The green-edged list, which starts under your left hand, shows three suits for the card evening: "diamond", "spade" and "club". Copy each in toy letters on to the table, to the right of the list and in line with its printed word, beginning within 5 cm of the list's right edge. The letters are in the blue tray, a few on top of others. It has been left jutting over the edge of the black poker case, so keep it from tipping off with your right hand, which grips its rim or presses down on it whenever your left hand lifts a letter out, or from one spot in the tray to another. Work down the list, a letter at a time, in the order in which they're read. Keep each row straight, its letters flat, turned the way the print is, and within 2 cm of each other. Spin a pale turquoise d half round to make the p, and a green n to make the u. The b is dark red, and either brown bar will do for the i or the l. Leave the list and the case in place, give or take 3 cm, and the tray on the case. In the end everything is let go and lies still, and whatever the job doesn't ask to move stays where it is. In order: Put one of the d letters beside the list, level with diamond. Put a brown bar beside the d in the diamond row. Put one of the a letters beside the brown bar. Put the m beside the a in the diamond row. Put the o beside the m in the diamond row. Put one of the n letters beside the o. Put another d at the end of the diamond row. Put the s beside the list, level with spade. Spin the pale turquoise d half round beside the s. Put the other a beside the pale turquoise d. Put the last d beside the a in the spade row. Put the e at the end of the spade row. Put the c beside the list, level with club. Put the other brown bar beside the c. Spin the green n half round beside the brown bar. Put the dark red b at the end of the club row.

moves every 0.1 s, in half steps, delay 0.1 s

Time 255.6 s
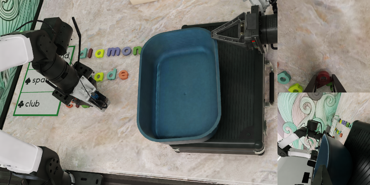C556 R478663364401503516506597523000 L395693353514599493438503421025

hold
L498506498498498500500
L495512497494496501500
L497516492492496501500
L496518490490496502500
L497518492490498502500
L497514492492498501500
L497512494494498501500
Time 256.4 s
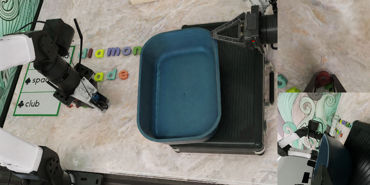C556 R478663364401503516506597523000 L395695352513599491438501421025

L497508496
L497508496
L497508496494496501500
R502494502 L497508496494496501514
R503486506 L497508496496498501508
R505478507
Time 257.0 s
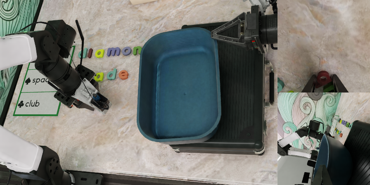C556 R478663364401503516506597523000 L395696352513599489439499421032

R508472511
R508462509 L502482510510498498500
R507452507506502497500 L503464520520498497500
R517428505509502492500 L503450520520496497500
R527406505512502490500 L503446516514494498500
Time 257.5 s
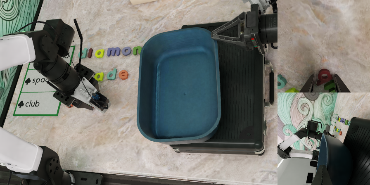C556 R478663364401506515508599513000 L395694353514599493439503421033

R548390508520502488540 L501448506502482498500
R566388507522500488540 L501448504495472497500
R567410503521500490526 L501444504495460493529
R557430492515498493500 L500442500495454493529
R532450486514496498500 L502442498494450491517
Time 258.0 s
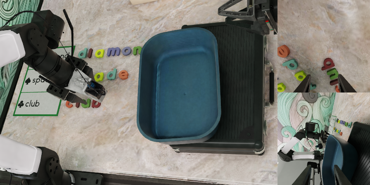C556 R487651365403514517517598513039 L395686355516599496450505413054

R518452489516494501500 L504442497492450491500
R510446496523496502500 L504442499494448489500
R509438507529496503500 L504440501494448489500
R508436513531498505500 L504440499496448489500
R509434515531498505500 L504440501496448487500
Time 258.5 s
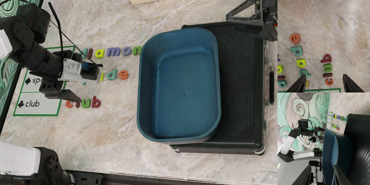C556 R489653362403518515519598507039 L395678355522598497479502402062

R506440513529498505500 L504440499496448487500
R506456511523498502500 L504442501498450486500
R505478507513500502500 L506454501500464490500
R503496504 L505458503501468492500
R500504500 L503462506501472492500
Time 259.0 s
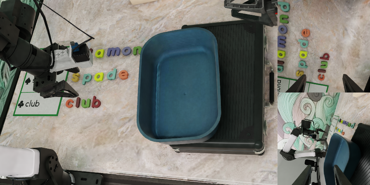C556 R489644364402513515517596521039 L396670355528596501508499400062

R500508498 L499460508503472491500
R499508496 L500460510505476493500
R499510496 L496468511507480493500
R499508496 L494476513507482495500
R499506496 L491482516507484495500
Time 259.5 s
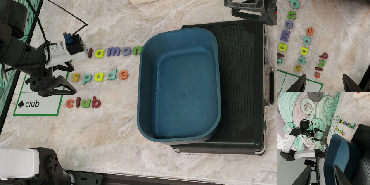C556 R490644364402513516516596521039 L395667355531595504523496403063

R500504498 L496484513508490497500
L500484512508494497500
L504484510508498499500
L504484510508498499500
L502484510508500499500
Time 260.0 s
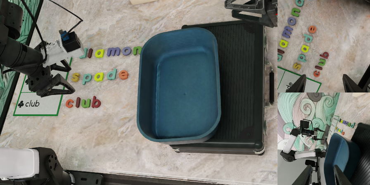C556 R490645364402513516516597520039 L394667355532595505528495404063

L502484510508500499500
L502486510508500499500
L502486510508500499500
L501492506
L501496504
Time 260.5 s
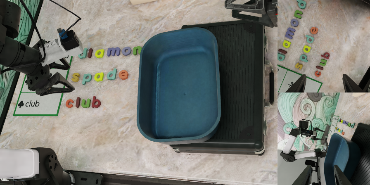C556 R490645364402513516516597520039 L394665356532594507529498404063

hold
hold
hold
hold
hold
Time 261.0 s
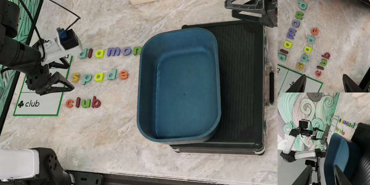C556 R490645364402513516516597520039 L394665356532594508529498404063

hold
hold
hold
hold
hold
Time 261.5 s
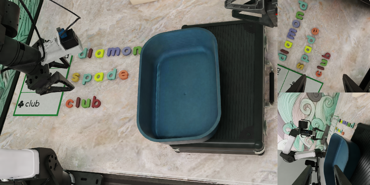C556 R490645364402513516517597520039 L394665356532594508529498404063

hold
hold
hold
hold
hold
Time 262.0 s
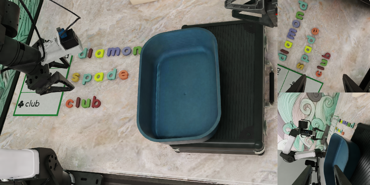C556 R490645364402513516517597520039 L394665356532594508529498404063

done
